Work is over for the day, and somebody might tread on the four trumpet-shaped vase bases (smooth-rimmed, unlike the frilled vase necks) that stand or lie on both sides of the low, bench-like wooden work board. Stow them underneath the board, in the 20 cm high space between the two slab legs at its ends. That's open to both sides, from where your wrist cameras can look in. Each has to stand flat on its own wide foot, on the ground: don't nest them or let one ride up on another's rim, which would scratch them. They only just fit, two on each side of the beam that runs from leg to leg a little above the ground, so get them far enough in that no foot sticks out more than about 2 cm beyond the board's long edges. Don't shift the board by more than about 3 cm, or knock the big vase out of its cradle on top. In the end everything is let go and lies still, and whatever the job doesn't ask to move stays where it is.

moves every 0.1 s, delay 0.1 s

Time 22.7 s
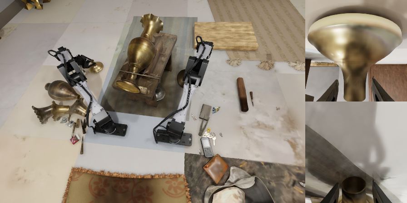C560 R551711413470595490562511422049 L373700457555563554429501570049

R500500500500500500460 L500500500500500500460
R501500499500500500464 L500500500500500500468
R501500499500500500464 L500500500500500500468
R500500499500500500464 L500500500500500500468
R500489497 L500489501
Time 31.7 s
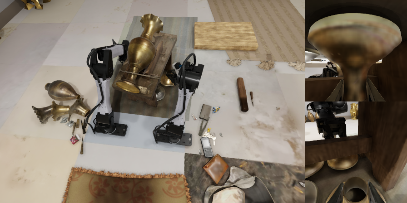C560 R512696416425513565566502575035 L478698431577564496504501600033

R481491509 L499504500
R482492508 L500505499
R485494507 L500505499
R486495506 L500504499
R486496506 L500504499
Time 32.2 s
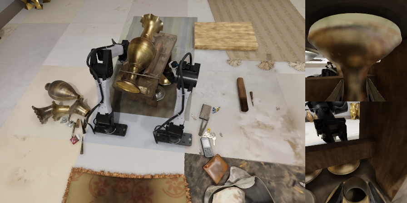C560 R507696418425513565566502575035 L478698431577564497504501600033

R486495506 L500504499
R486495506 L500504499
R489495505 L500504499
R492495504 L500503500
R494495503 L500502500
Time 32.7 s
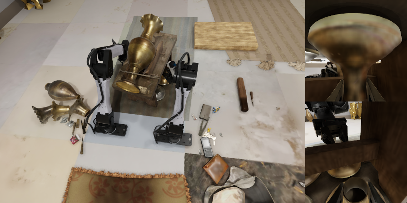C560 R505696419425513565566502575035 L477698431577564496504502600033

R494495503
R494495503
R494494503
R494495503
R496495502
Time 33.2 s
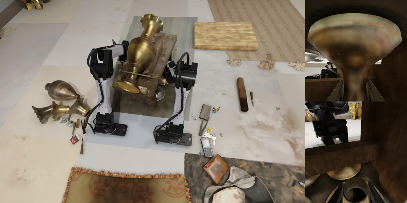C560 R504696419425513565566502575035 L477699431577564496504502600033

R499496502
R500496502
R501497502
R501497501
R500497501
R500497501
R500497501
R500497501
R500497501
R500497501
R500498501
R500498501
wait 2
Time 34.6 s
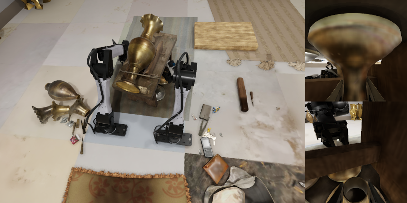C560 R503696420425512565566502575035 L478699431577564496504502600033

hold
R500499500501500500528 L500500500500500500530
R500500500500500500528 L500500500500500500530
R500501500500500500522 L500501500500500500524
R499504497 L498505498
R499505497 L498506498
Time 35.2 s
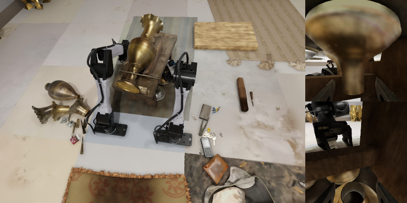C560 R504694421425511566566499575061 L478697431578562496504501600061

R499504497 L498506498
R504504493 L491500499
R510503488 L484495499
R517501482 L473484501
R523498478 L468474506503500502500
R520496483 L477477508506501501500
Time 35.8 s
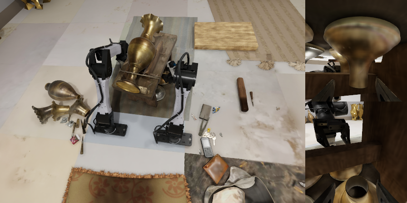C560 R506695417425512565566503575061 L471695429577563493502508600061

R519496483 L479479511508502501500
R518497483 L481482509506502501500
R520496483 L479483512506502501500
R518495485 L480489512504501501500
R512496488 L487498509503502501500
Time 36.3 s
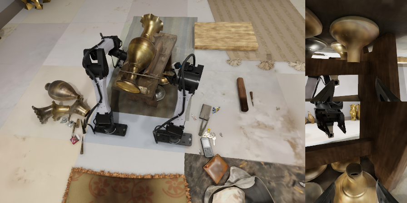C560 R513693413425512565566503575061 L462686433578563497502502600061

R511496490 L494505505
R511496491 L498507502
R512495491 L499505501
R512494493 L499504501
R512494493 L499504501
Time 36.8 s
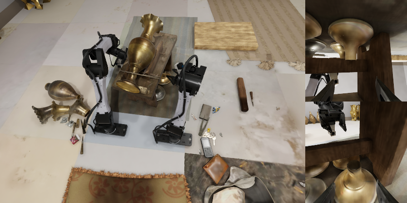C560 R516692411425512565565503576061 L461686434577563497504501600061

R512494494 L499504501
R512493495 L499504501
R510493497 L499504501
R508494498503500498500 L500502500
R507495500503500498500
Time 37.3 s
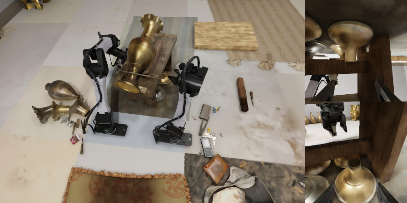C560 R518692409424513564565505576061 L461687434577564496504501600061

R508494501503501498500
R508494501503501498500
R508494501503501499500
R506495501503501499500
R503497500
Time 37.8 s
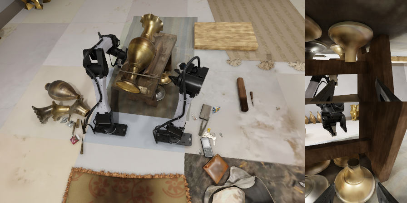C560 R519690409425512565565502576061 L461687434577564496504501600061

hold
hold
hold
hold
hold
hold
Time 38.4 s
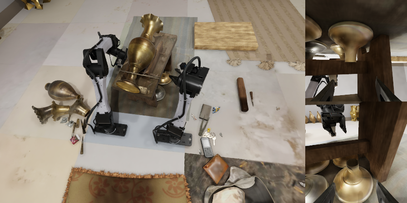C560 R520690409425512565565501576061 L461687434577564496504501600061

hold
hold
hold
hold
hold
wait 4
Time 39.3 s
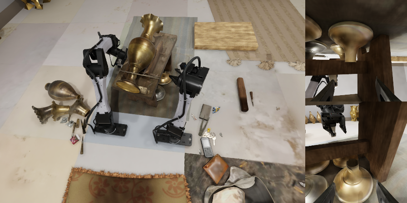C560 R520690409425512565566501576061 L461687434577564496504501600061

hold
hold
hold
hold
hold
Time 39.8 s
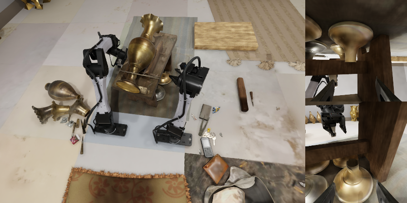C560 R520690409425512565566501576061 L461687434577564496504501600061

done
